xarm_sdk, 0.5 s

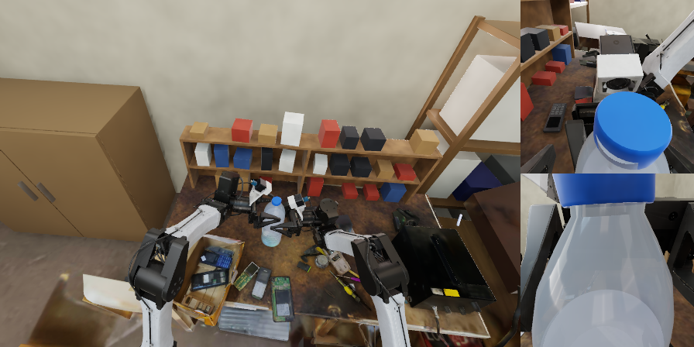R 417 32 168, -17 98 4, 98 18 -8, 63. L 432 24 211, 9 -97 -21, -99 -11 7, 87. Camera -59 60 881, 70 3 -72, 7 -100 3
right.set_servo_cartesian([417.1, 31.5, 167.6, -61.0, -84.8, -19.0])
right.set_gripper_position(566)
left.set_servo_cartesian([432.4, 24.3, 211.2, 161.8, -77.2, -66.2])
left.set_gripper_position(786)

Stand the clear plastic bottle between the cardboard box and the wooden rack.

right.set_servo_cartesian([420.6, 30.2, 164.1, -64.6, -83.9, -16.6])
right.set_gripper_position(206)
left.set_servo_cartesian([427.0, 18.8, 204.6, 159.5, -76.6, -65.0])
left.set_gripper_position(626)
